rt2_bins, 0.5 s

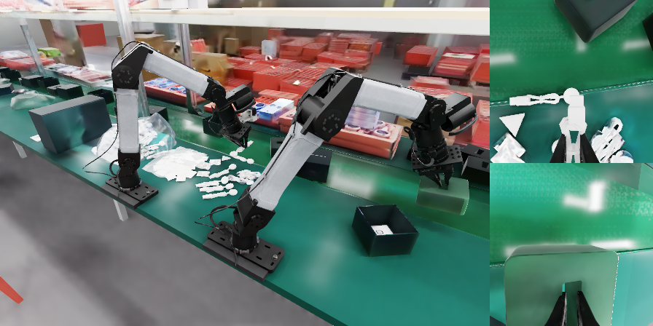R 378 -611 134, 28 -45 -85, 5 -88 48, 12. L 336 -2 92, 44 -11 -89, -13 -99 6, 14. Camera -393 -500 545, 71 48 -52, 55 -83 -1

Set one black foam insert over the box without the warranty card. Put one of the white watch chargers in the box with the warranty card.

0 105 142 139 127 135 94 207 157 166 135 130 129 155 255
